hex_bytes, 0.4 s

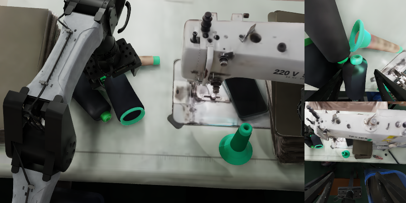R 272 531 273, 1 86 50, 100 -1 0, 95. L -78 799 491, 16 99 2, 89 -15 44, 74. Camera 849, 0 88 48, 100 0 0

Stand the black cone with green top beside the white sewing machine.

8008008008008008000007F97FA86E82C7D9800376
